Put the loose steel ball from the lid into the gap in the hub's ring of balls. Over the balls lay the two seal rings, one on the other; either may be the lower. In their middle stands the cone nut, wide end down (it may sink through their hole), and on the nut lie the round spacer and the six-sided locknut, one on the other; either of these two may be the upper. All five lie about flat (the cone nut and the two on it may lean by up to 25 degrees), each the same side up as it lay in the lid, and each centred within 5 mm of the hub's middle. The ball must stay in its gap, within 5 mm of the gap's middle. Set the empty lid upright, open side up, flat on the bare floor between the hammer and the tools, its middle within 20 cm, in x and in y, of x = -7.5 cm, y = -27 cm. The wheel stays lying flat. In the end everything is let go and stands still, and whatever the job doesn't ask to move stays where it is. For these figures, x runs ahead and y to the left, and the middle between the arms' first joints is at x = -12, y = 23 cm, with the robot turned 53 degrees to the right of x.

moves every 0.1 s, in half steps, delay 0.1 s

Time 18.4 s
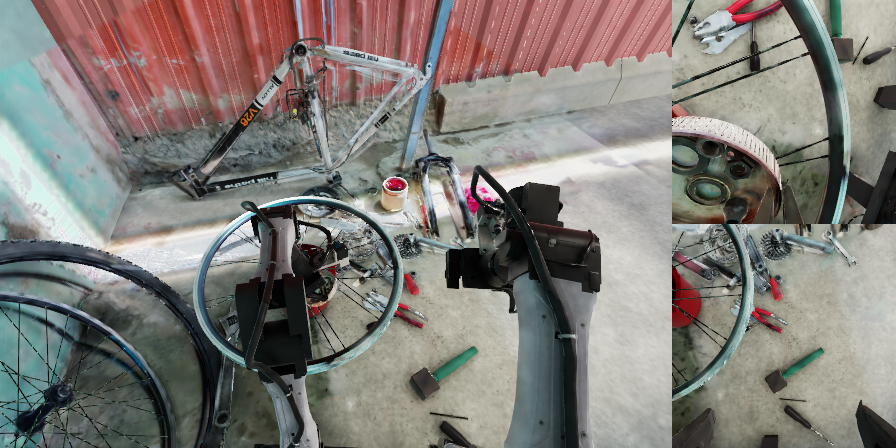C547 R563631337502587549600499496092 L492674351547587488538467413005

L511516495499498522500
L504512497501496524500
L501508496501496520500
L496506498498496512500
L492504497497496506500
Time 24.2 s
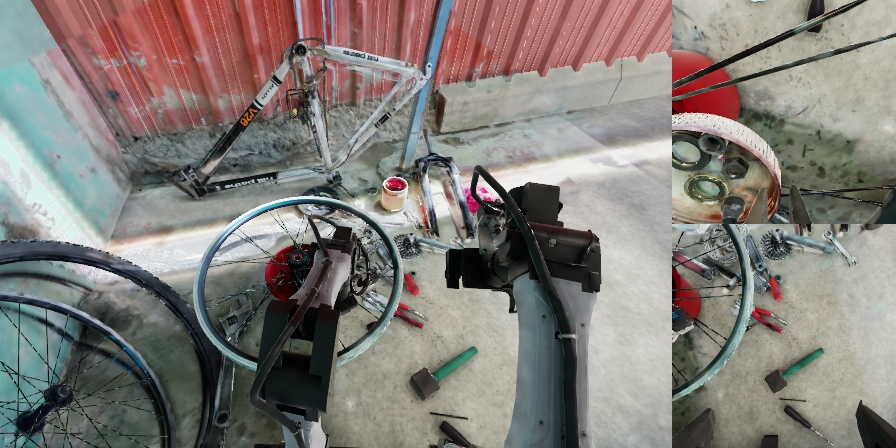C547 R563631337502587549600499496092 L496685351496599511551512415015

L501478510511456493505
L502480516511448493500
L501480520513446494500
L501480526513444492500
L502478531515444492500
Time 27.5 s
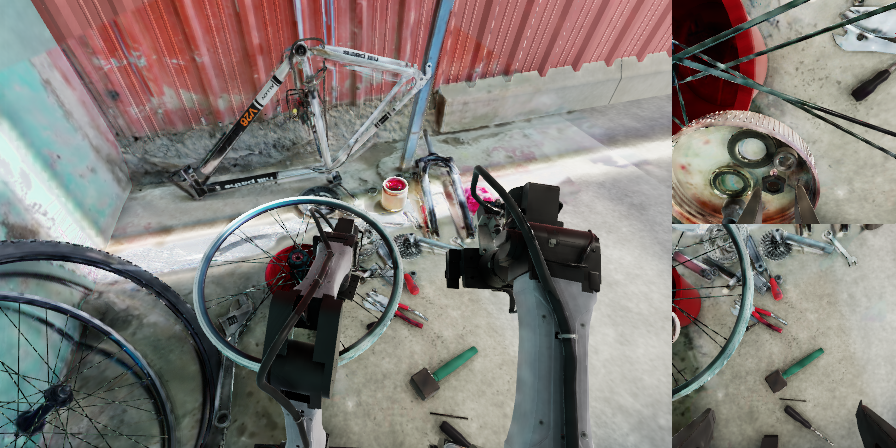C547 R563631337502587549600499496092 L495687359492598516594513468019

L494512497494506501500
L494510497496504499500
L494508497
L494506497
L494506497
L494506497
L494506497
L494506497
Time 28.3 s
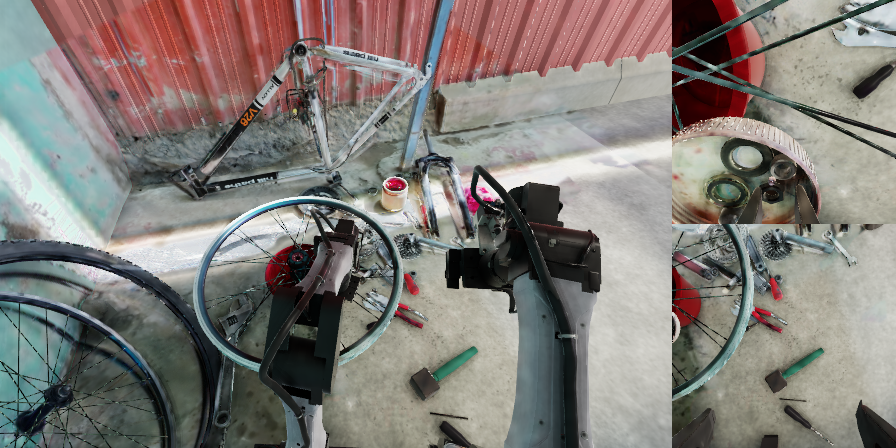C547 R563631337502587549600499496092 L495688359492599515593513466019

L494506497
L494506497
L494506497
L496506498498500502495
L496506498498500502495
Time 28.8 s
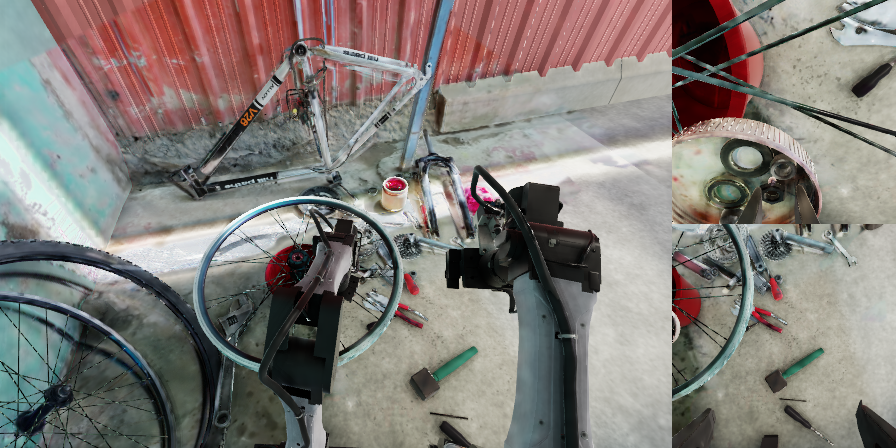C547 R563631337502587549600499496092 L495688359493599514593512465017

L496506498498500502495
L499506496
L499506496
L499506496
L499506496
L499506496
L501506496
L501506496
L499506496
L499506496
L499506496
L499506496
L501506496
L501500494
L501494494500500500500
L501486492502498500500
L501480490504498499500
L500478488504484499500
L496478483504468497500
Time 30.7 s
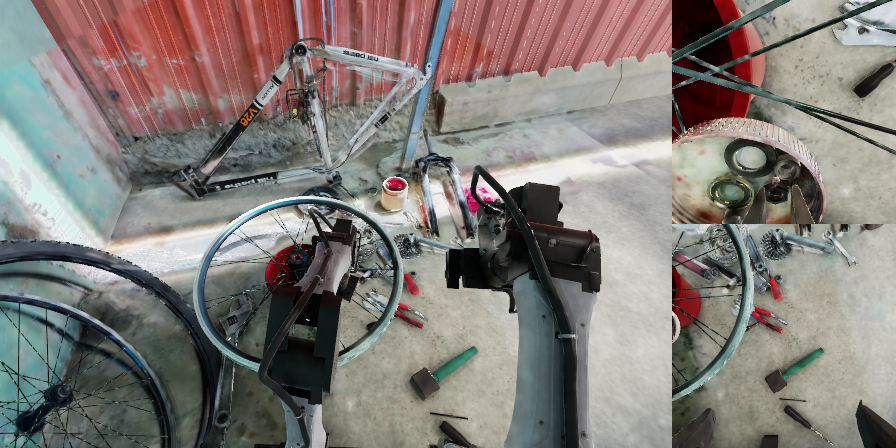C547 R563631337502587549600499496092 L495688359493599515593512466014

L495478479505456495500
L493478477505448495500
L491478475503446494500
L489478472503444494500
L491482479505452495500
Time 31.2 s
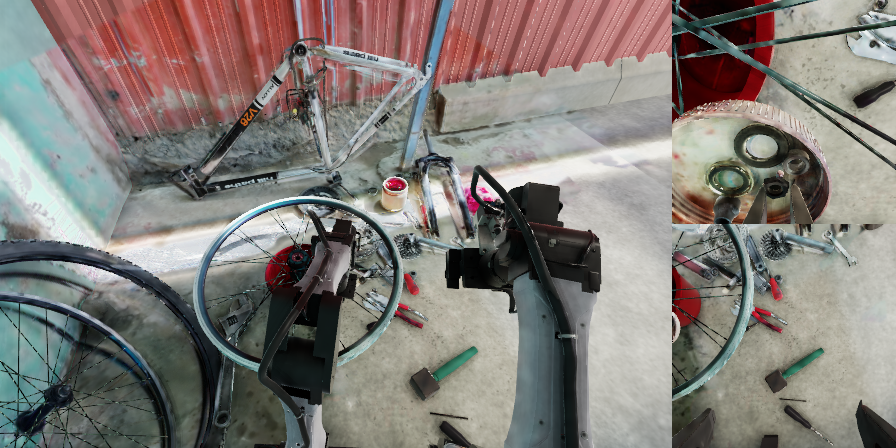C547 R563631337502587549600499496092 L494688358492599512599509492013

L490484481504460497500
L492488481502474498500
L494492483500482498500
L494492483500488500500
L494492481498492500500
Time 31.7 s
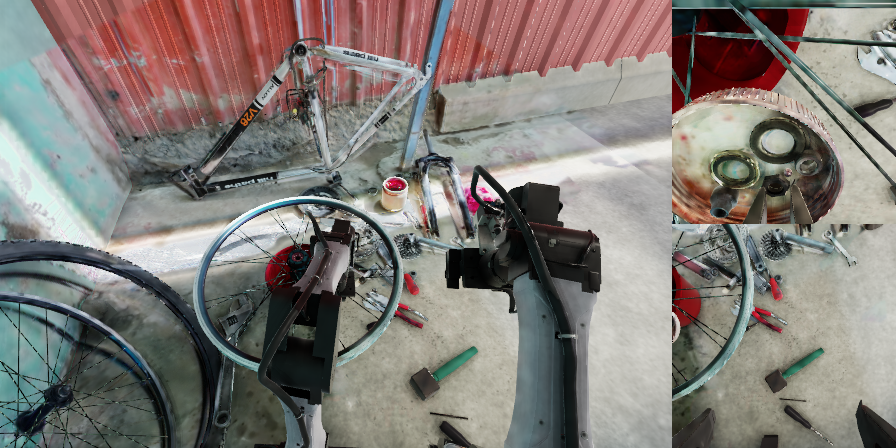C547 R563631337502587549600499496092 L493688357492599512600508506013

L494492481498494500500
L494492483
L494492483
L494492483
L494492483
L498492488
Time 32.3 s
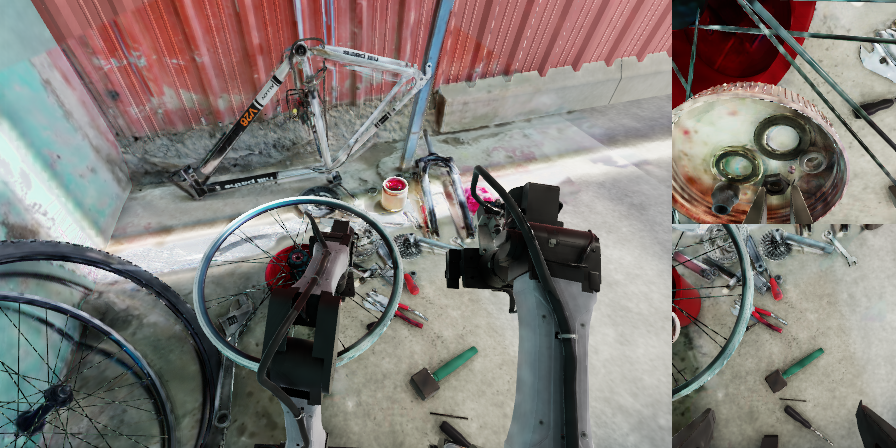C547 R563631337502587549600499496092 L492688356492599511599508508013

L501492496
L502492502
L501492504
L501492504
L501494504
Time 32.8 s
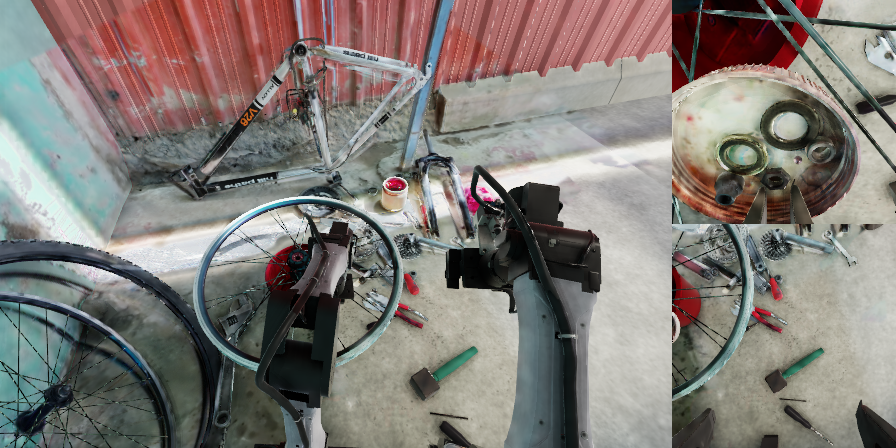C547 R563631337502587549600499496092 L492688355491599510599508509013

L502496502
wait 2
L502492502502500500495
L502488502504500499495
L511486509506488499495
L517486512506480497500
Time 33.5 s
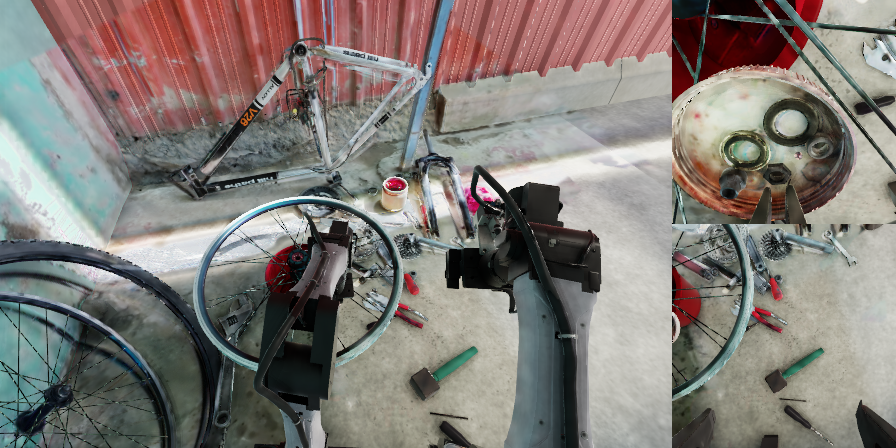C547 R563631337502587549600499496092 L492686355491599512599507510004

L520490515504476497500
L520490517506482497500
L523492523506482497500
L523496525504482497500
L521496525504484499500
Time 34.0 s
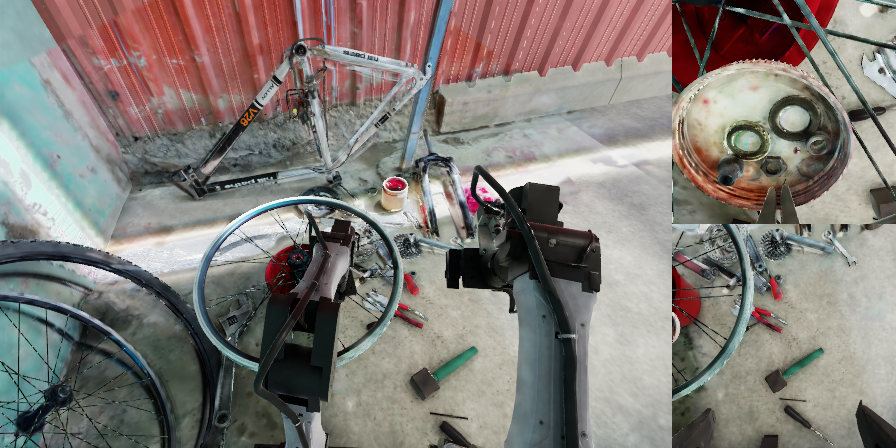C547 R563631337502587549600499496092 L493685355491599513597505524002

L518508520500490498500
L512520516496494499500
L512520516
L512516514
L512510516
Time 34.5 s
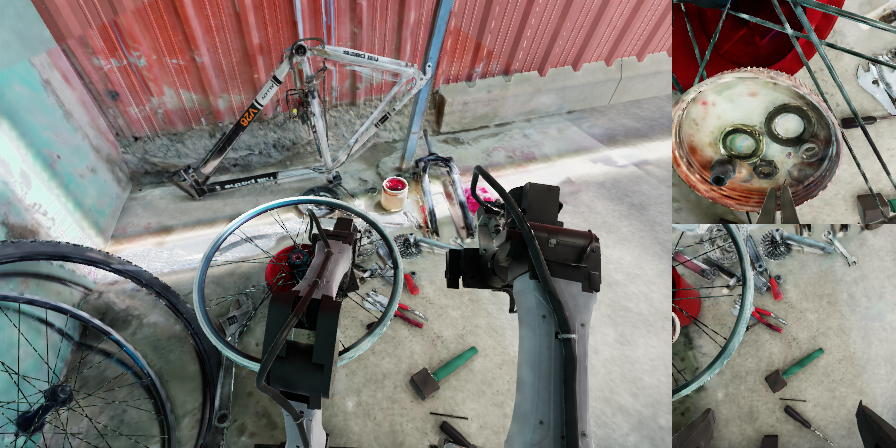C547 R563631337502587549600499496092 L494685356491599513595505529002

L512508516
L512508516
L510510513
L509510509
L505506505
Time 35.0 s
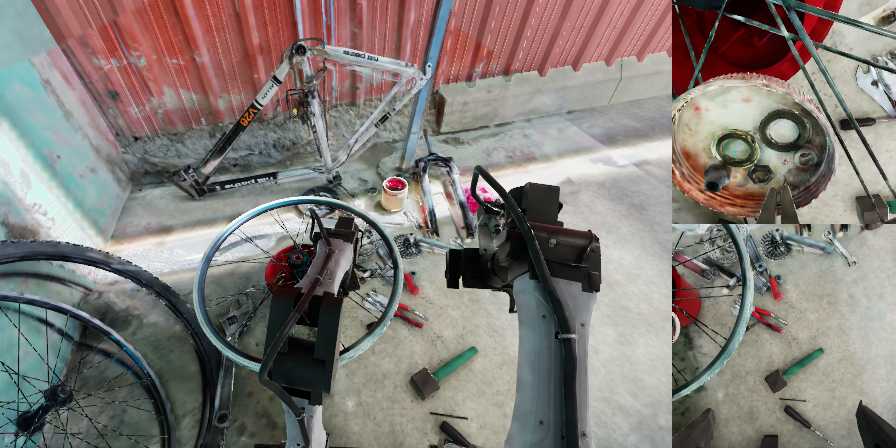C547 R563631337502587549600499496092 L495686357491599512596505529002

L503500504
L504498502
hold
hold
hold
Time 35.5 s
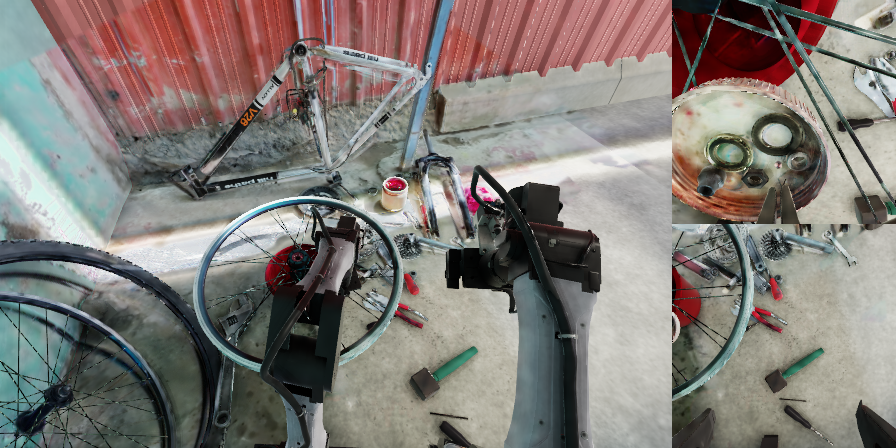C547 R563631337502587549600499496092 L495686358491599512596505529002

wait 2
L502504500
L504506502
L502508502
L502508502498502500500
L501508504
L501510504
L499508504500502500500
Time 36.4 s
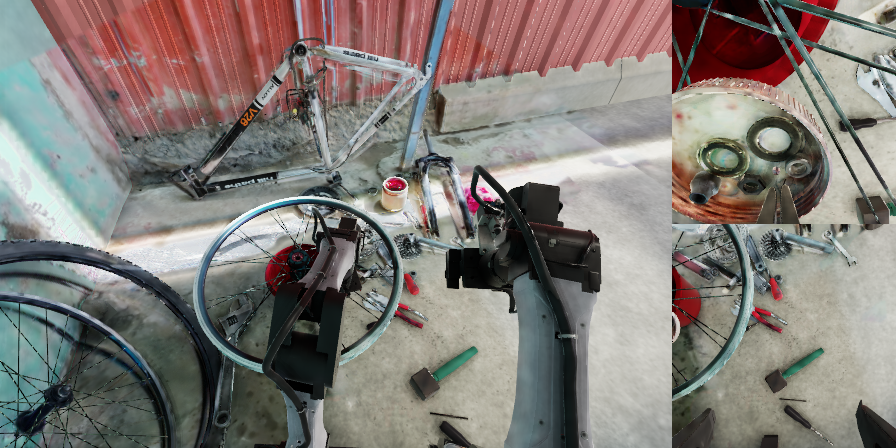C547 R563631337502587549600499496092 L496688358491599510596506529002

L499508504
L499506504
L499504504
L500504502
L500504502
L500504502
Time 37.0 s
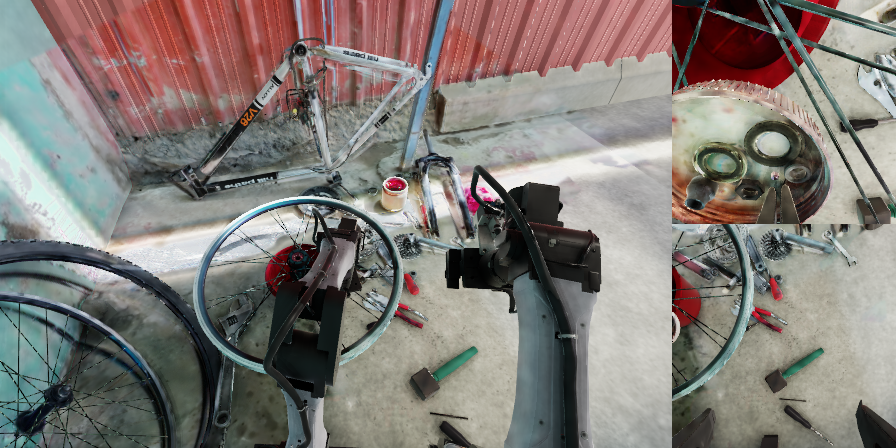C547 R563631337502587549600499496092 L496689358491599510596506529002

hold
L498504498
L498504498
L499504496
L499504496
